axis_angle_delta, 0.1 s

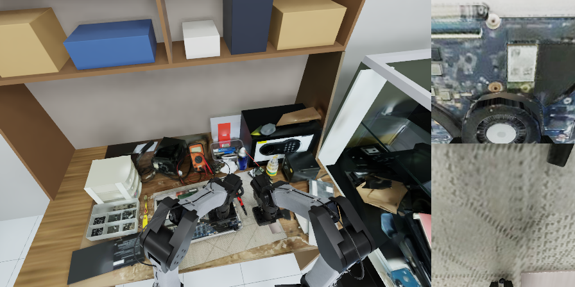R 257 -126 16, 2 0 -100, 22 -98 0, 6. L 255 49 37, -1 1 -100, 20 -98 -2, 52. Camera -91 56 866, 69 0 -73, -3 -100 -3

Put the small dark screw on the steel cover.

right position: 0.3 0.1 1.4; rotation: 0.52 -0.85 -0.11 0.9; gripper: 1.4
left position: -0.1 -0.1 -0.3; rotation: -0.62 0.78 0.03 0.2; gripper: 4.2
